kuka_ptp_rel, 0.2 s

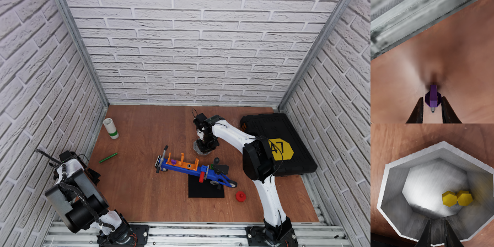R joints 33 133 112 -67 1 11, 386 -55 36, 4 1 -100, 37 -93 1, 16. L joints 44 87 49 -48 -2 -20, 181 485 34, 3 7 -100, 90 -44 -1, 22. Camera -115 66 891, 63 -1 -78, 1 -100 2

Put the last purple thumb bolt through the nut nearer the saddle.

R: PTP_REL {A1 0.18, A2 -2.05, A3 -4.23, A4 2.50, A5 -0.02, A6 0.17}
R: GRIP(15.7)
L: PTP_REL {A1 -0.07, A2 0.53, A3 -0.83, A4 1.40, A5 -0.20, A6 -0.33}
L: GRIP(22.8)
